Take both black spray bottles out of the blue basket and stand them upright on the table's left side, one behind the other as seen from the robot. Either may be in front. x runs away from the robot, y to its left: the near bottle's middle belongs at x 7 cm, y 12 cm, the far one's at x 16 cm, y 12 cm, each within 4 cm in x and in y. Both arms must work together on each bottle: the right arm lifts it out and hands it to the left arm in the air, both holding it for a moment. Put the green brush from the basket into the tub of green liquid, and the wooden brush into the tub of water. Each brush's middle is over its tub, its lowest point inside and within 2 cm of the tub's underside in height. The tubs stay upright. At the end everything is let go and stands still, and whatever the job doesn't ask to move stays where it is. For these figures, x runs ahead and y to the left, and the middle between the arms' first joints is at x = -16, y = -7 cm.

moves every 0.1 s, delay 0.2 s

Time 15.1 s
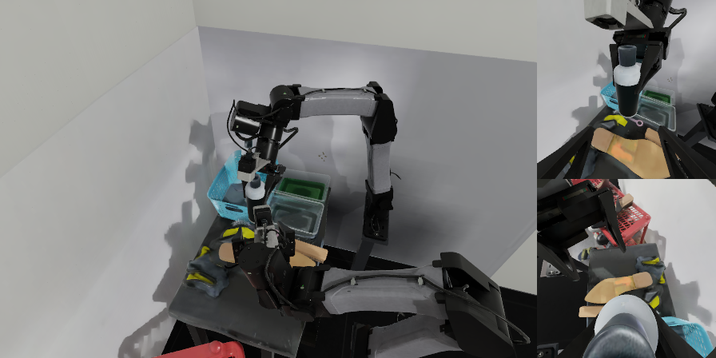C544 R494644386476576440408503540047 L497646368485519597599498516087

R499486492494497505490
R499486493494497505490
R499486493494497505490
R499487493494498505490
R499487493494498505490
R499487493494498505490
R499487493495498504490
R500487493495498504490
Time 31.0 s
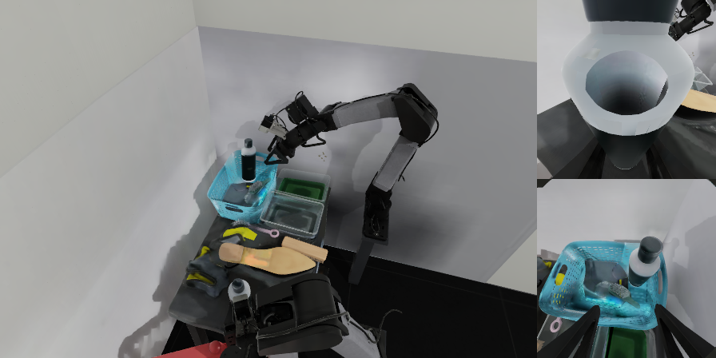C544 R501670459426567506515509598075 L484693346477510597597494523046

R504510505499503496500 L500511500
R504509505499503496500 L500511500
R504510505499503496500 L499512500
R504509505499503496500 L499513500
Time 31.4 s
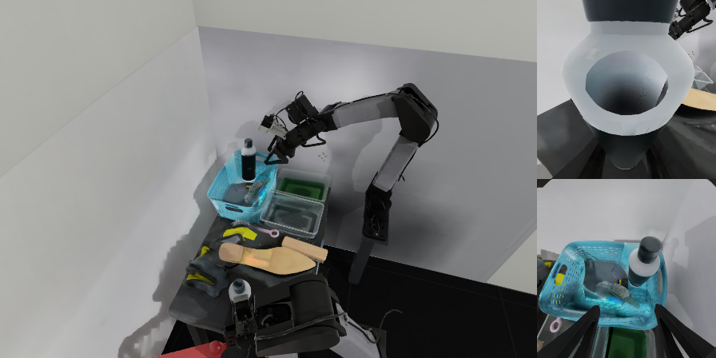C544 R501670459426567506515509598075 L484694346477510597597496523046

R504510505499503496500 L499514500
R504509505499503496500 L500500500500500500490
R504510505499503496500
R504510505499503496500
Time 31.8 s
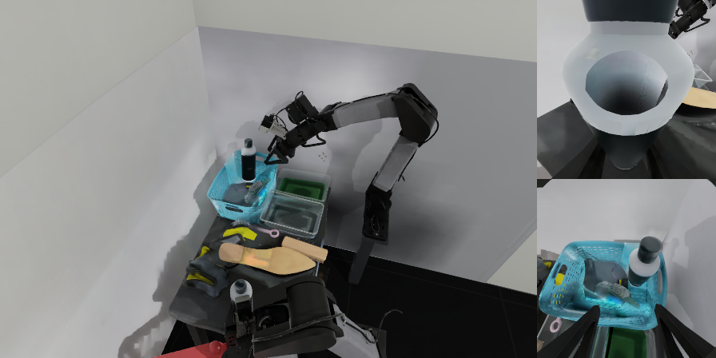C544 R501670459426567506515509598075 L485694346478509597597498522046

R504510505499503496500
R504510505499503496500
R504510505499503496500
R504508504500503496500
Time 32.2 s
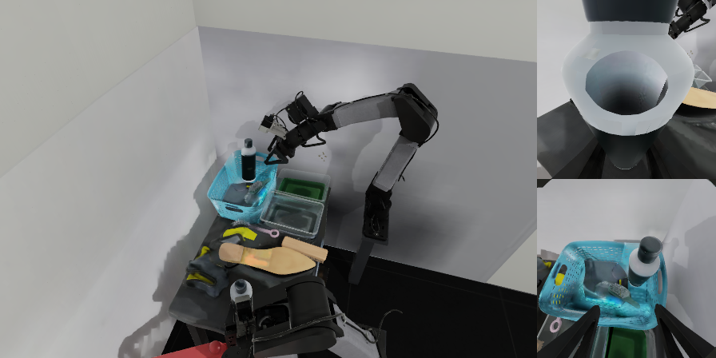C544 R501670459426567506515509598075 L485694346478509597597498522046

R503505502500502497500
R503503501
R503503501
R503503501
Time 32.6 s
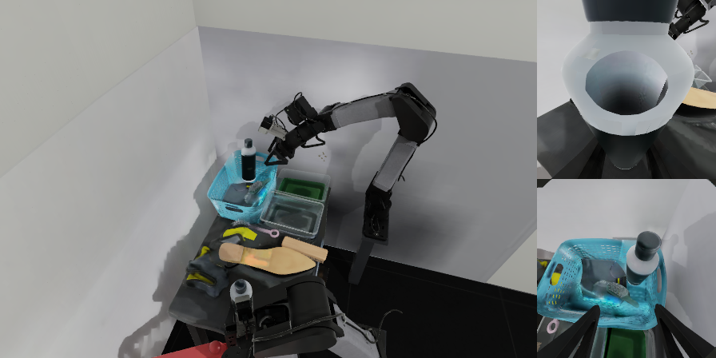C544 R501672460427568507517509598075 L485694346478509597597498522046

R494506504 L500501500500500500540
R485509507 L500501500500500500540
R475511511 L500501500500500500534
R470510512
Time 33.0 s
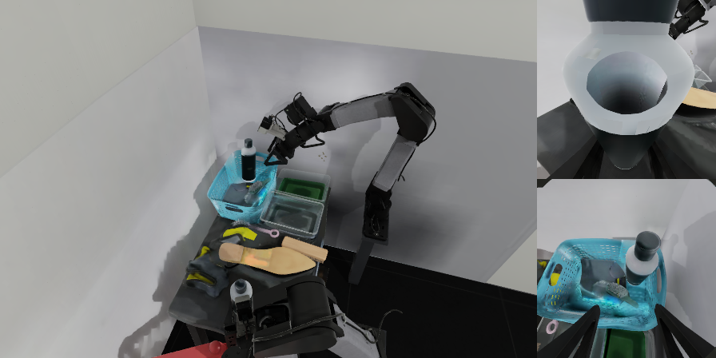C544 R500672461428569507517509598075 L485694346478509597597498522067

R467507512
R467506513
R471506512 L501490495
R475505510 L502480491
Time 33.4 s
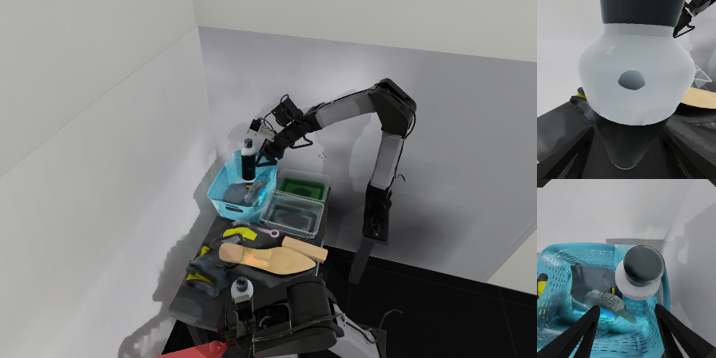C544 R493677464429571506518510598075 L485694346478509597597498522085

R479504508 L504468486
R481504507 L507464484
R486502505 L509479489501502494500
R492502502501500500460 L508479490502502493500
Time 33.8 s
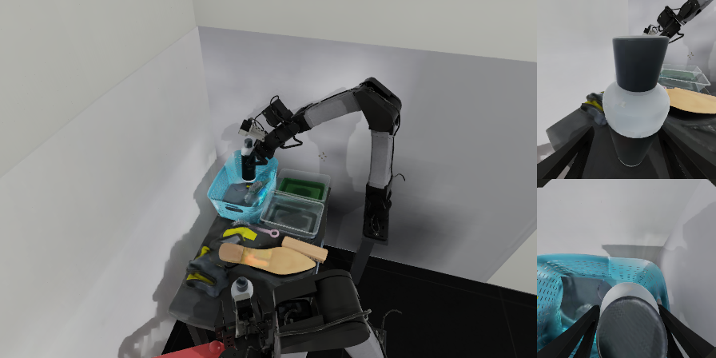C544 R485679468429570506518510598075 L484687343476509597597503524085

R496500500501500500460 L509477491502502491500
R497500499501500500460 L508475492502502492500
R498500499500500500460 L507467492502502495500
R498500499500500500460 L510465493503503493500
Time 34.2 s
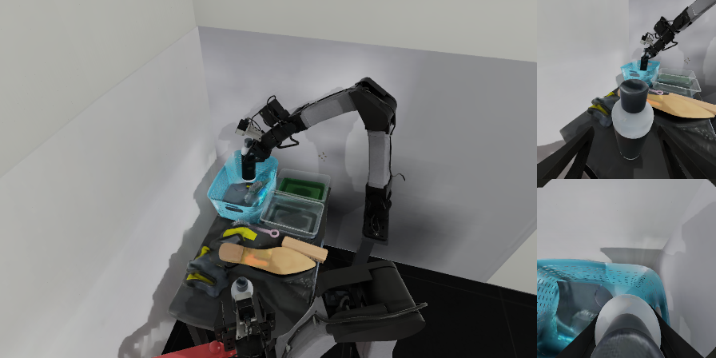C544 R482680469429570507518509598047 L485678339476510596597503524085

R498500499500500500460 L513461492503502492500
R498500499 L516455498503503493500
R498500499 L520450503503503493500
R498500499 L520457506503503492500
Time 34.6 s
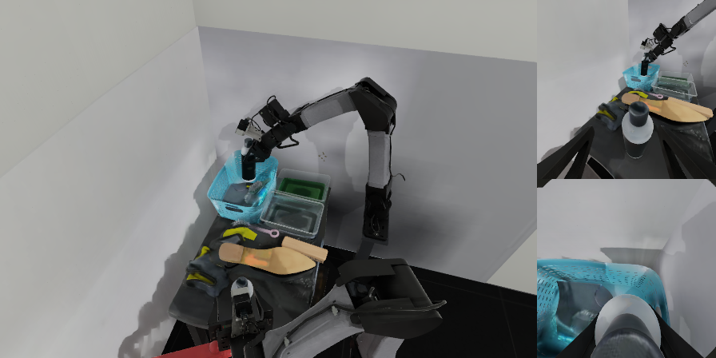C544 R482680469429570507518509598047 L483666335476512596597506523085

R498500499 L523464517502503492500
R498500499 L524470528501503492500
R498500499 L521476531500503492500
R499493499 L514481535498502492500
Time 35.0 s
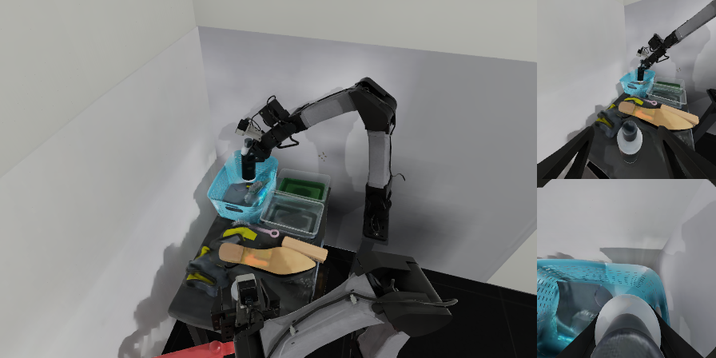C544 R482680469429570507519509598047 L487655336478512597598505522085

R500485499 L504486534497501491500
R501478498 L504489537496500491500
R503467497 L500490539497499493500
R506459495 L497494541497497495500
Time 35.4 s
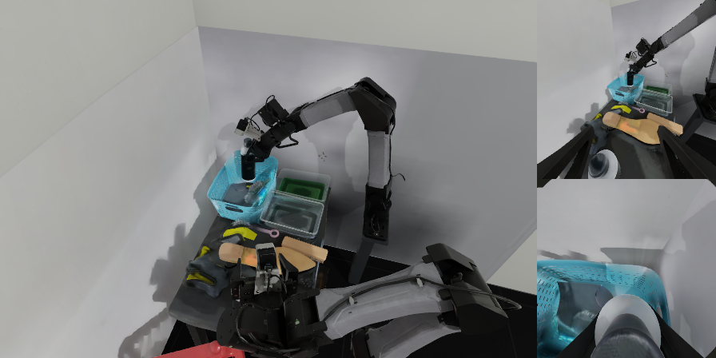C544 R482679469430571507519509598047 L498648349486514598599503514085

R507456493 L493497536498495496500
R510446490502500503490 L488499528499494497500
R512437488502500504490 L485498521500493499500
R513433486502500504490 L484500520500494500500
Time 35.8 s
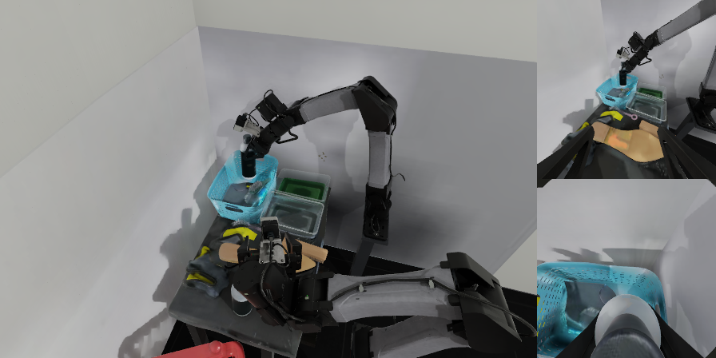C544 R482674468432573506519510598047 L501646362491518598600499510085

R515433483502499504490 L486503514500495499500
R516437480502498503490 L488504509500495499500
R517447480501498502490 L490503504500495499500
R517454473501493502490 L492502503500496499500
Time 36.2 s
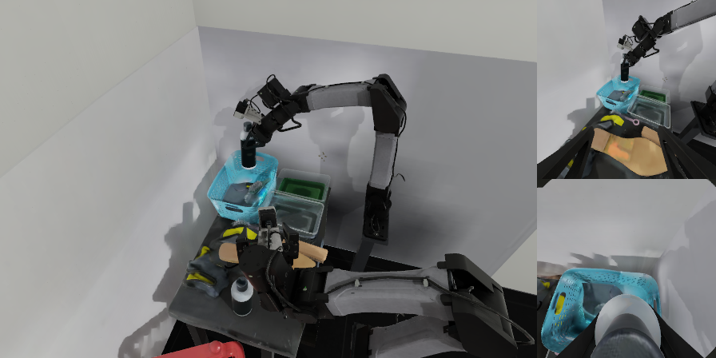C544 R483661465430571506518509598047 L499646367489518598599499511085

R518459467501489502490 L493502503
R517467457502483502490 L494502503
R514471450502477504490 L494502503
R512474444502472505490 L494502504
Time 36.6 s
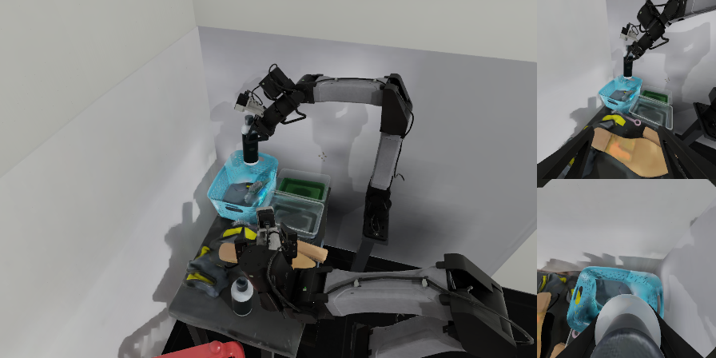C544 R486650458431572503513509599047 L498646367487518597599498514085

R511476443502470506490 L494502503
R512477442502469506490 L494502503
R512476442501469507490 L494503503
R513475442501469507490 L494502503
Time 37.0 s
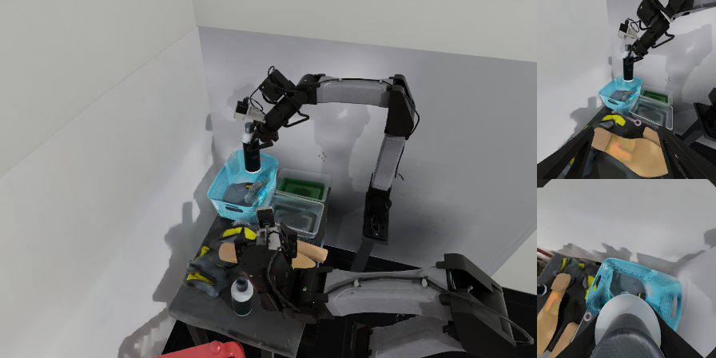C544 R487649444433573489491508599047 L498646367486518597599498514085

R513473442501469507490 L494503503
R513473442500469507490 L495503503
R513475443500469507490 L495503503
R514480444499469506490 L494503503
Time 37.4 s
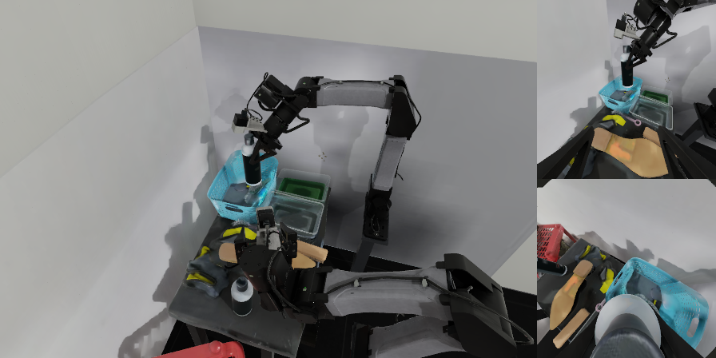C544 R488647428438573472465506594047 L498646367486518597599498514085

R514485444499469504490 L494502503
R514489444498468502490 L494502504
R513493445498468501490 L494502504
R514494447498469500490 L494502503
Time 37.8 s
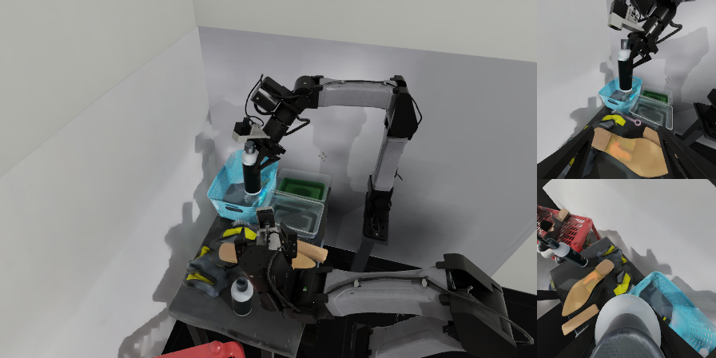C544 R489643413444572458441501581047 L498646367486518597599498514085

R516493451497472500490 L495502503
R516492461496477500490 L494502503
R516492467496480500490 L494502503
R515493472496482500490 L495502503
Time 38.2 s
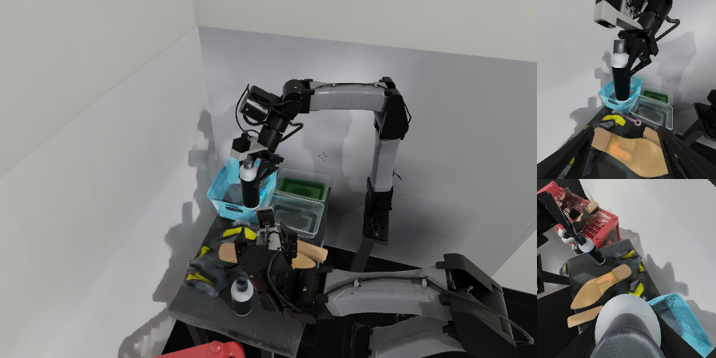C544 R489643398457573447422499563047 L498646367486518597599498514085

R514493473496483500490 L495502503
R515493475495485499490 L494502503
R515493478495487499490 L494502503
R514493484495490499490 L494502503
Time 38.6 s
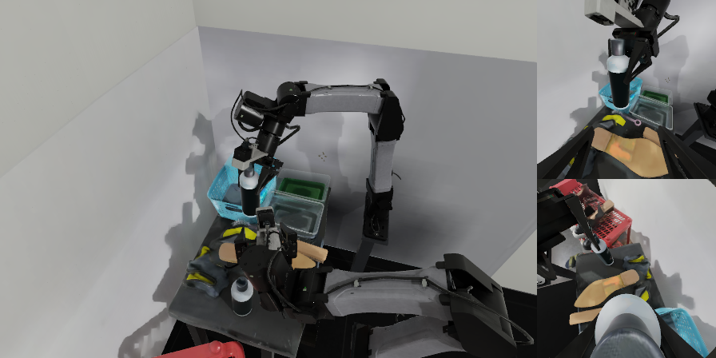C544 R490642391464573443414498552047 L498646367486518597599498514085

R513493485495490498490 L494502503
R513493485495490498490 L495502503
R512493484494490498490 L495502503
R514494483494490498490 L496502502
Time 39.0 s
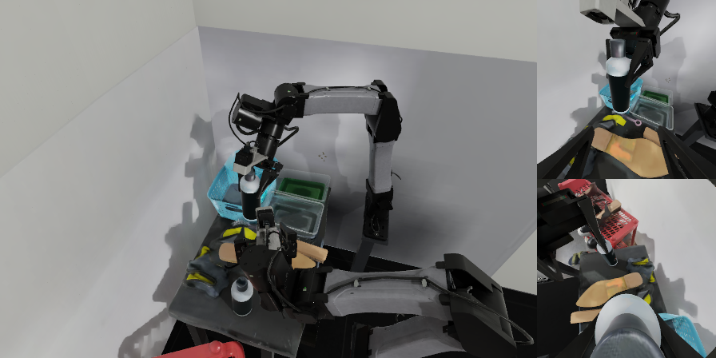C544 R490642388467574441412497546047 L498646367486518597599498515085

R514493484494491498490 L497502502
R514492487494492498490 L498502502
R513492490494493498490 L498502502
R513493492494494498490 L498502501
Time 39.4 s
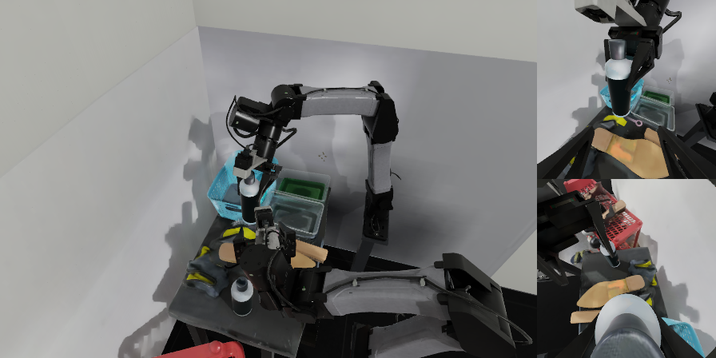C544 R490642386470574440409497542047 L497646367485518597599498515085

R512493492494494498490 L498502501
R512494492494495498490 L498502501
R512494492494495498490 L498502501
R512493492494495498490 L498502501
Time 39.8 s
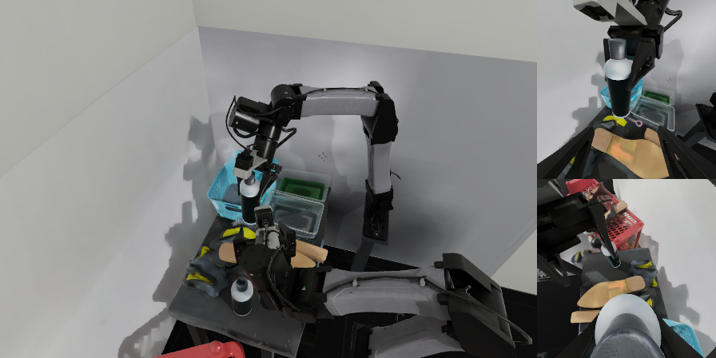C544 R491642385470574440409497541047 L497646367485518597599498515085

R512494492494495498490 L498502501
R512493492494495498490 L499502501
R512493492494495498490
R512494492494495498490
R512493492494495498490
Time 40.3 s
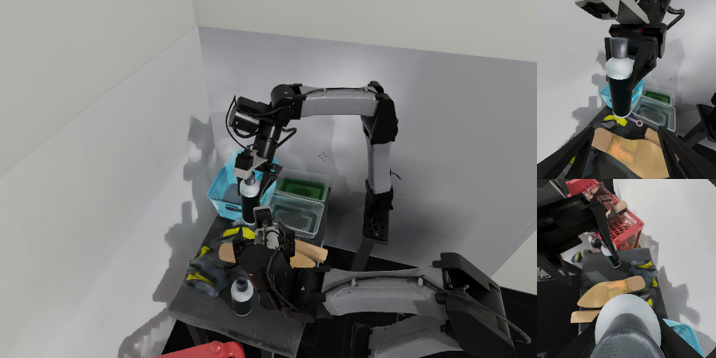C544 R491642385470574440409497541047 L497646367485518597599498516085

R512493492494495498490
R512493492494495498490
R512493492494495498490
R512493492494495498490
R511494493495495498490
R509494495496496499490
R506495497497498500490
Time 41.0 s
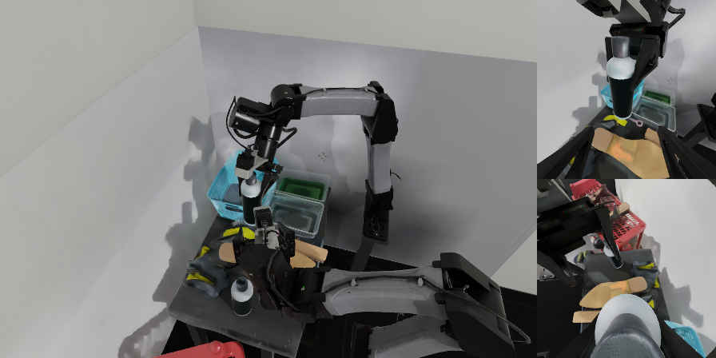C544 R491642385472573438408499540047 L497647367485518597599498516085

R504496498
R503496499
R503496499
R503496499
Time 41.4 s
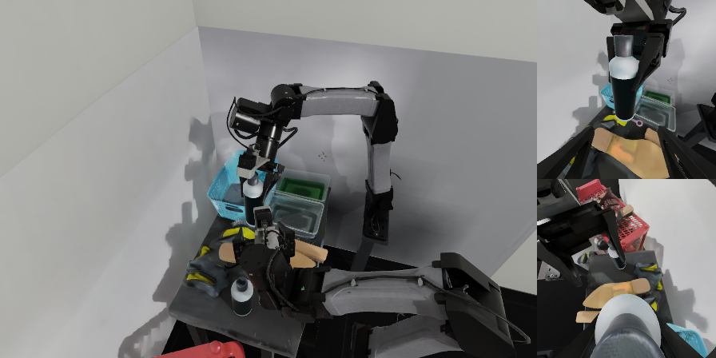C544 R493641384474572436407501538047 L497647367485518597599498516085

R503496499
R503496499
R503497499
R502497500
R502497500
R502498500
R502498501 L498500509
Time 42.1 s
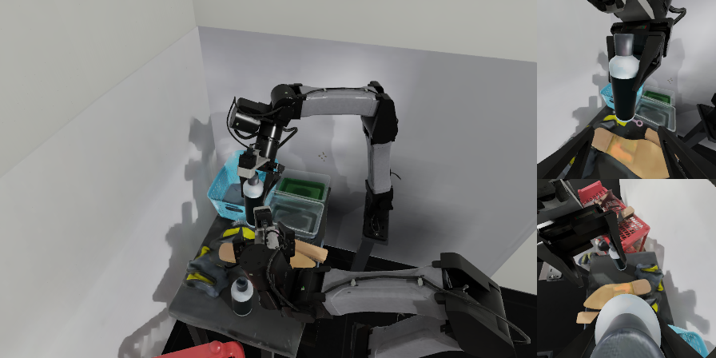C544 R493641383475572435407501537047 L497647367485518597599498516085

R502498501 L496500518
R502498501 L494500527499500500500
R502498501 L491497530
R502498501 L489491521500498503500
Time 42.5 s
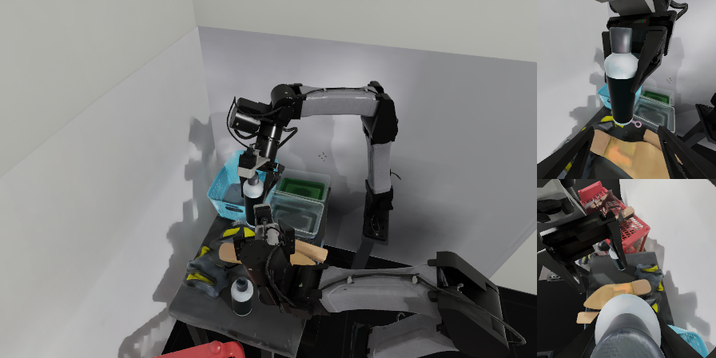C544 R493641383475571435407501537047 L497648370486519597599497515085

R502498501 L486485519502497505500
R502498501 L486482519503497506500
R502498501 L488483521503498506500
R502498501 L489484519503498506500
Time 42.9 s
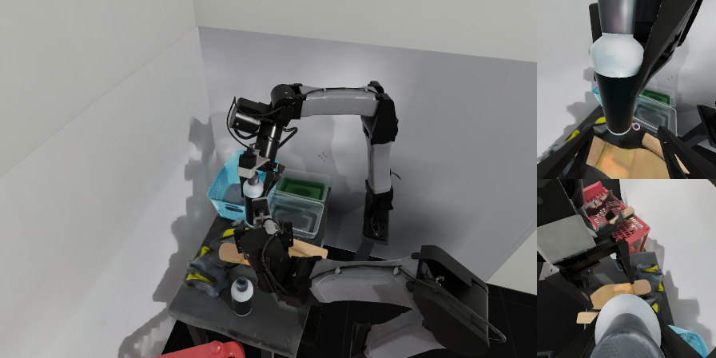C544 R493641383475571435407501537047 L497652378488523597599493514085

R501498500 L488483516503498506500
L488482514503498506500
L489481511503498505500
L490481510503498505500
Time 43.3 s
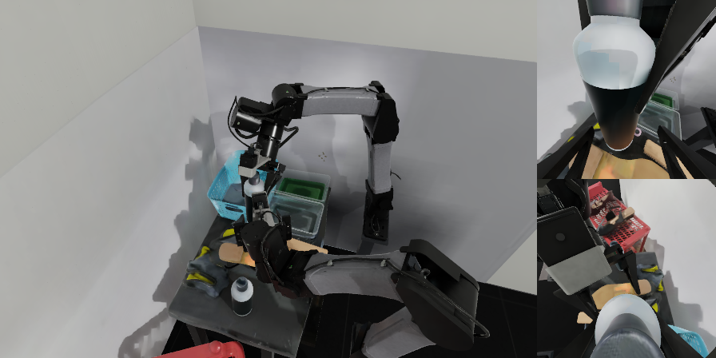C544 R493641383474571435407501537047 L496653383488523597599494514085

L490482511503498505500
L491483512503499505500
L491483511503499505500
L491482508503499505500
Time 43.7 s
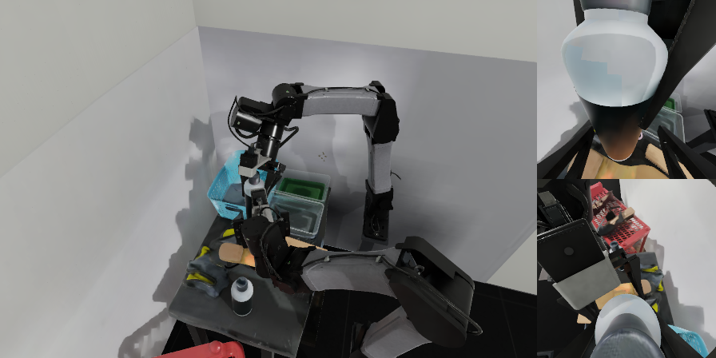C544 R494641383474571435407501537047 L495654386487523596599494515085

L491481506503499505500
L492481504503499505460
L493482504503499505460
L493482504503500505460
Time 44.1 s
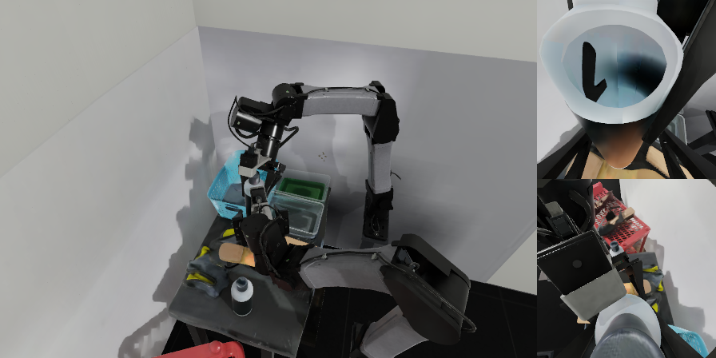C544 R494641383474571435407501537047 L495654387487523596599494515077

R497500500 L496481505504501505460
R497500500 L496481504504501505460
R497500500 L496481504504501505460
R497500500 L496481504504501505460
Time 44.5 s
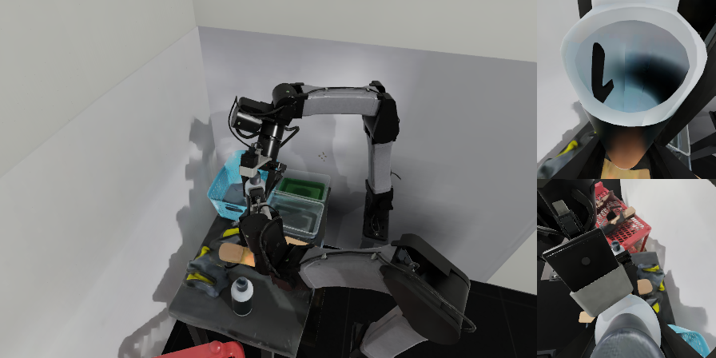C544 R494641383475571435407502537047 L494654387485524596598495517047

R497500500 L496481504504501505490
R497500500 L496481504504501505490
R497500501 L496481504504501505490
R497500500 L497482504504501505490
R498501500 L498483504504501504490
R499502499 L498484503503501503490
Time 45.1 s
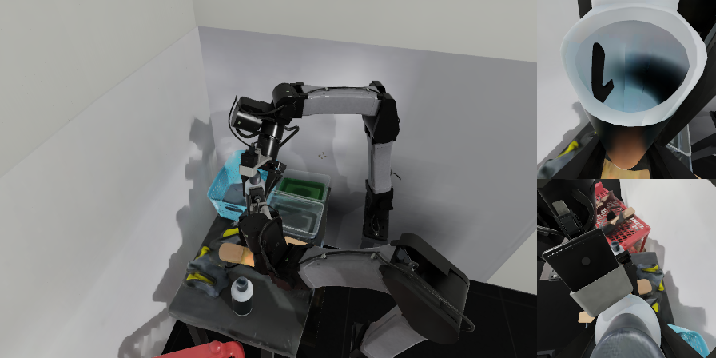C544 R494640383474571435407501537047 L494654388485524596598495517047

R499503499 L499485503503501503490
R499503499 L499485503503501503490
R499504499 L499486502503501502490
R499505499 L500487502503501502490
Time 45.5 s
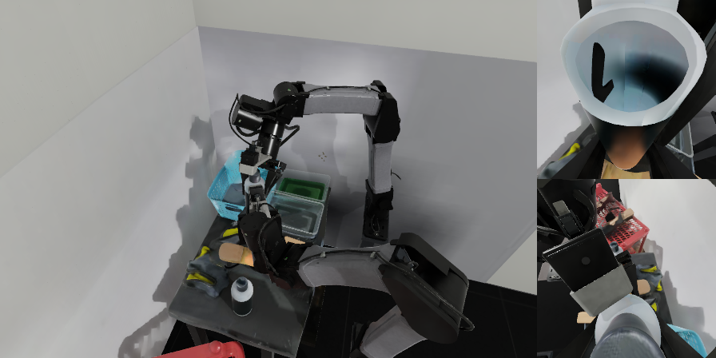C544 R494639384473571435407500538047 L493653388485523596599497517047

R499505499 L500487502503501502490
R499505499 L500487502503501502490
R499505499 L500487502503501502490
R500505499 L500487502503501502490
R499505499 L500487502503501502490
R499505499500499498529 L500488502503501502490
R500505499500499498529 L500488502503501502490
R500505499501499498526 L500489502503501502490
R500507500 L503500499
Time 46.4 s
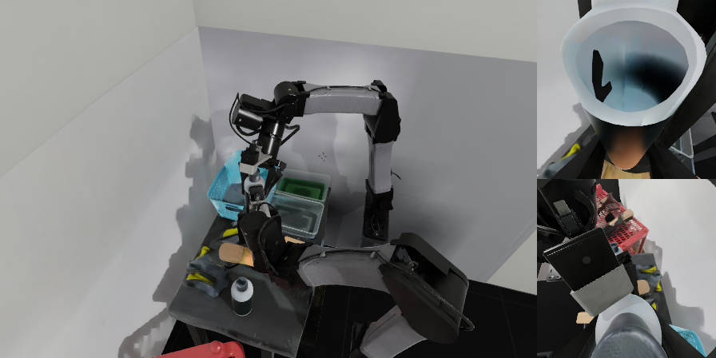C544 R494639383473570434407499537062 L493651388484522596599497517047

R500508500502500497500 L504504498
R500508500502500497500 L504504498
R500508500502500497500 L504504499
R500508500502500497500 L504504499
R505508511502500497500 L504504498
R510508523502500497500 L504504498
R515509536502501497500 L507505489499501500490
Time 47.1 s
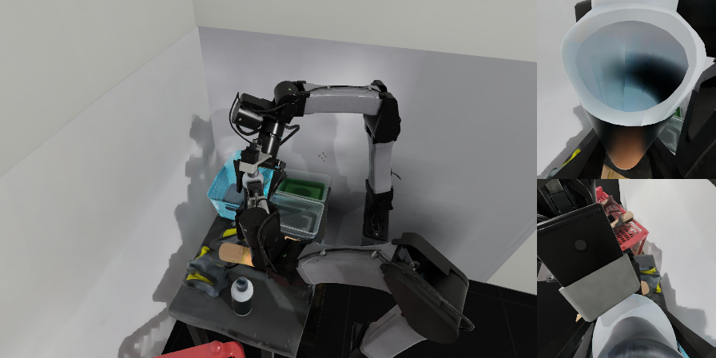C544 R493638383472569433407499537075 L492649389484520597599497517047

R520509545503502497500 L509508480
R523507542503501497500 L511510475498500499490
R521510532505502499500 L515514463497498498490
R516513524507503501500 L519523455494498496490
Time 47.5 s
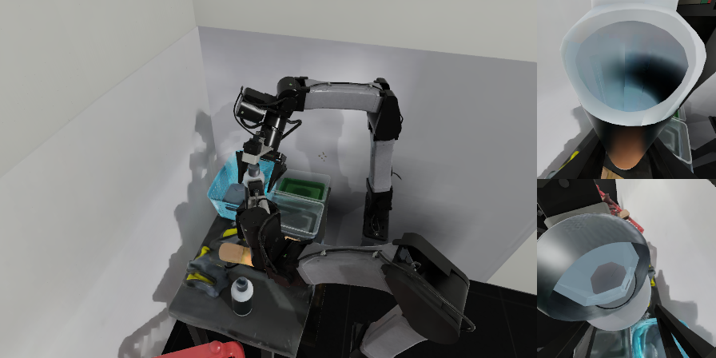C544 R494639393468569434408494539075 L493647388485518597599498515047

R512514522508505503500 L522532450493498493490
R504510518508505504500 L519534463492499493490
R498510523510507506487 L522538464492500492490
R495513525511509507487 L523540461492501491490
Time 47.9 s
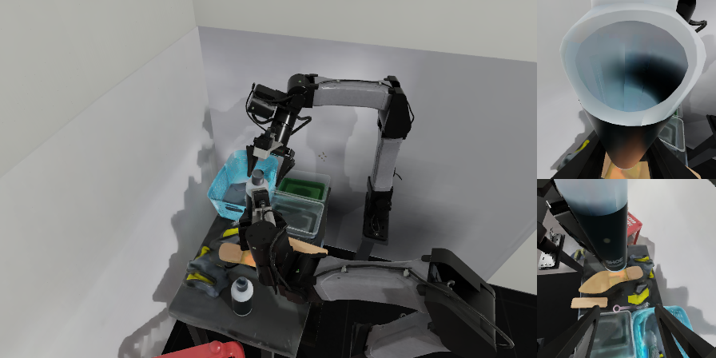C544 R499641399466569436409492540075 L494643378481515597598499519047

R494516529513511508492 L525541452492500490490
R494512525511510507500 L523538463493501491490
R492510526512510508500 L527538465493502490490
R491511528512511509500 L530541463494503489490
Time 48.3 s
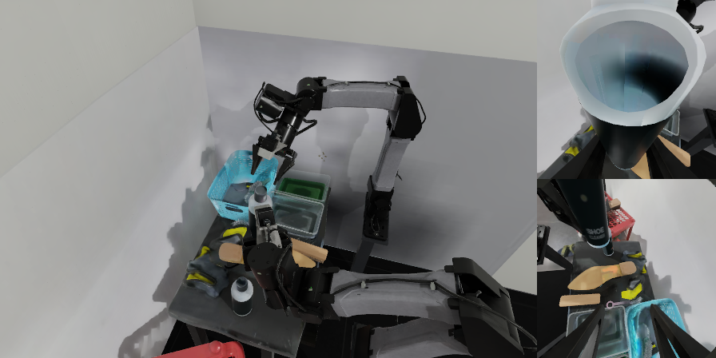C544 R499643403456569442412480543062 L496644365477518596597499523047

R492514531513513509500 L531541455494501488490
R492511527511512507500 L530537467495502488490
R490509530512513509500 L533538472497505488490
R489510534513515511500 L533536472499505490490
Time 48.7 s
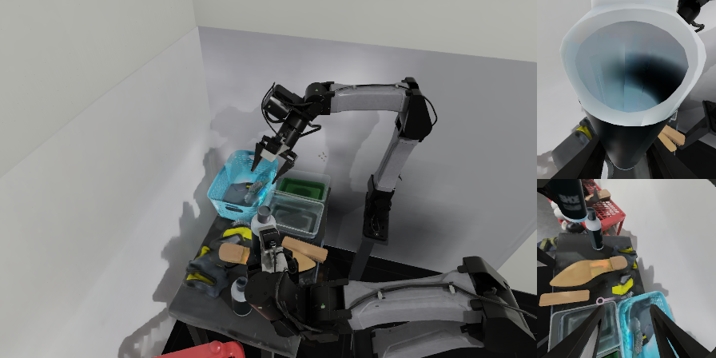C544 R498645407446567450417468546062 L498648352474523594596498528047

R491512533512515510500 L530532474500505491490
R489510536513516513500 L530540481502505490490
R486509539514517515500 L532544489504506491490
R488507535512516512500 L530535495505505492490
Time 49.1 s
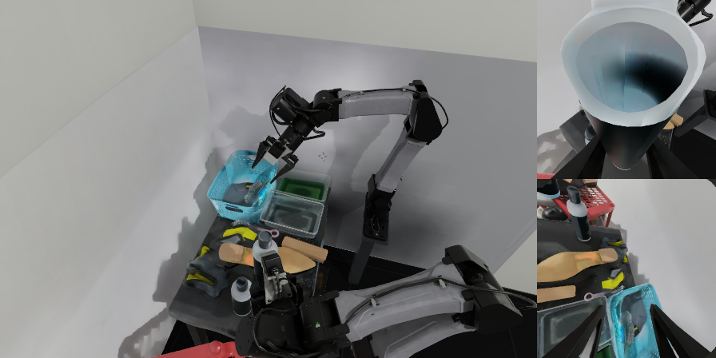C544 R498648412437565458424458549062 L500655343472529592595497530047

R487504536512516513500 L528538499506504491490
R486502537513516515500 L529544503507504491490
R489504536512516513500 L528545503508503488490
R488504537513516514500 L524547501508502490490
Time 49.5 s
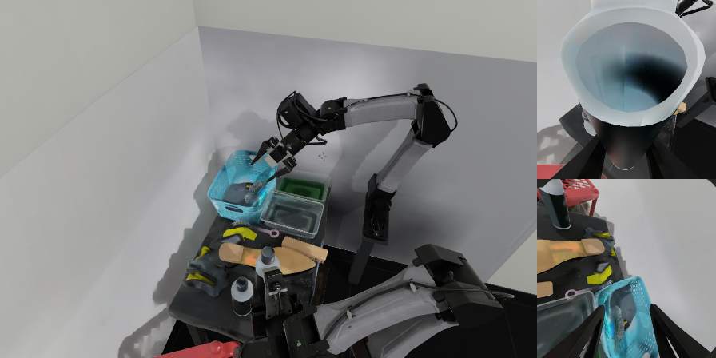C544 R496651417426559469434444551062 L500664338475532591597501526047

R487501539514517516500 L521545501508501493490
R489501537513516515500 L522541502508501493490
R489500541514518517500 L524536503508501493490
R487498544515519520500 L523531503508500494490
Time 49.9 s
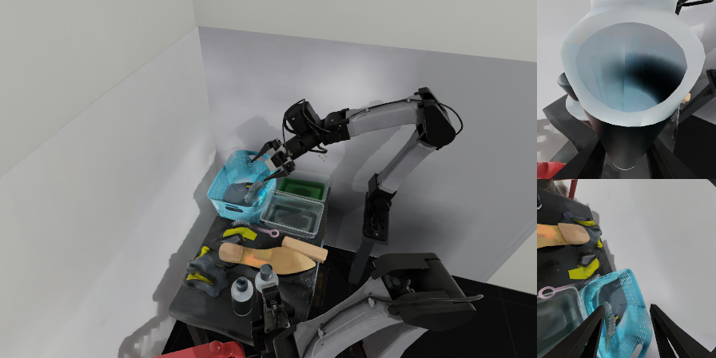C544 R495655424416551481447432551062 L501680337478533592597496524047

R488499547516521522500 L524527504508500493490
R487496549517521524500 L527524506508500492490
R486495550518522525500 L527514507508500492490
R487497551517522525500 L529508507508500491490
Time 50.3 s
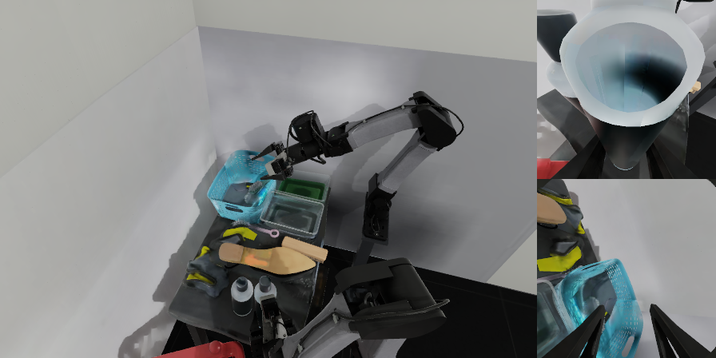C544 R493659431408538495464420548062 L500690336478533592597498524047

R489496550517522525500 L530505507509500489490
R491491550516523525500 L532504507509500487490
R493487545514521520500 L533504508509500487490
R497486540511519515500 L533503508509500487490
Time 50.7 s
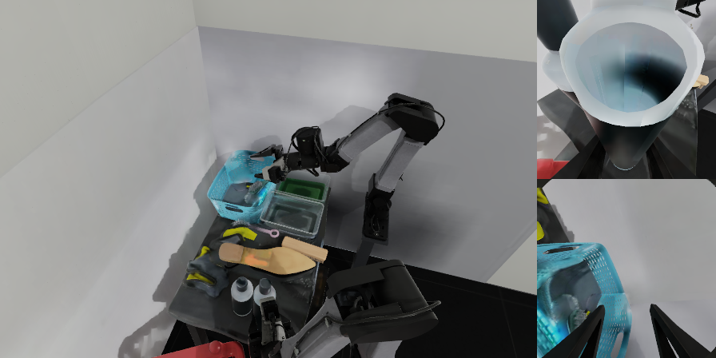C544 R489664441403521510485409539062 L499691336477533592597502524047

R501489533506516504500 L533503508510500487490
R502499527502514493500 L533503508510500486490
R502508523498512483500 L533503508510500486490
R501509521496511478500 L533503508510500486490
